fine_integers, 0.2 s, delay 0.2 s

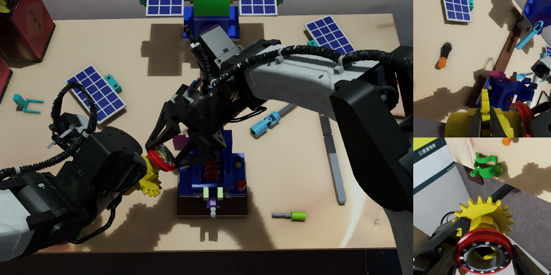R 272 66 221, -43 75 -50, -22 -63 -75, 61. L 259 131 216, 61 -14 -78, 44 -76 48, 10. Camera 12 -7 856, 41 0 -91, -1 -100 -1
27246,6640,22102,-21573,110,6254,6084,25944,13071,21577,25396,8470,7996,997

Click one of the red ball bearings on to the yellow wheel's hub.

25764,8348,20760,-21611,11,6476,1980,27009,11426,23346,24427,8340,8082,0
